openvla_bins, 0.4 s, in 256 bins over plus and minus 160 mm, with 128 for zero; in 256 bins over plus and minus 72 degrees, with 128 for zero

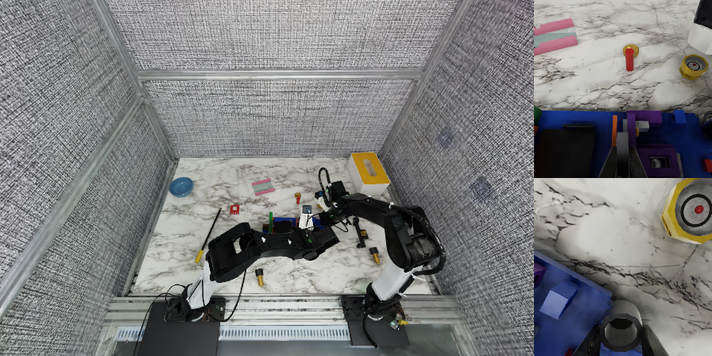R 254 188 967, -16 44 89, 88 -35 33, 32. L 138 186 896, -1 -28 96, 100 4 3, 8. Camera 897, -1 -64 -77

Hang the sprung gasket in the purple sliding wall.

128 128 128 128 128 128 0 130 128 128 128 128 128 0
